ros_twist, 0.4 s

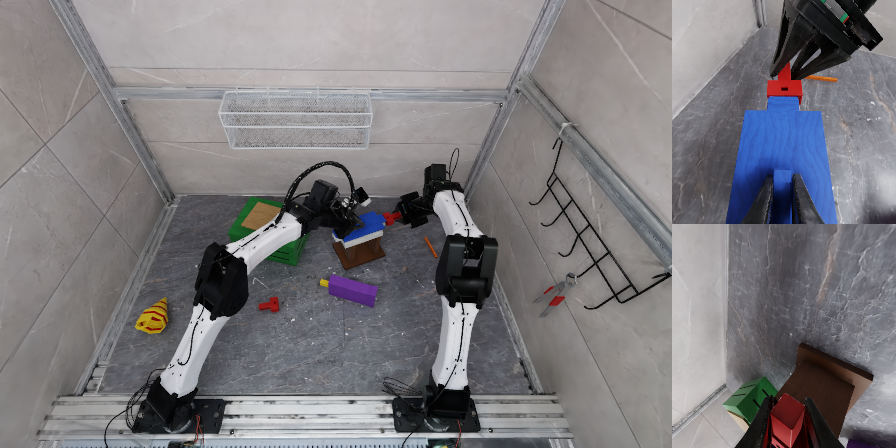R 538 -268 128, 42 43 -80, -74 -34 -58, 20. L 486 -139 152, 33 -76 -57, -92 -39 -1, 12. Camera -138 -54 877, 65 -1 -76, -1 -100 1

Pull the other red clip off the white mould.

right_twist: {linear: {x: 0.016, y: -0.038, z: 0.024}, angular: {x: 0.04, y: 0.03, z: -0.02}}
right_gripper: {position: 0.007}
left_twist: {linear: {x: 0.000, y: -0.012, z: 0.002}, angular: {x: 0.00, y: 0.00, z: 0.00}}
left_gripper: {position: 0.006}
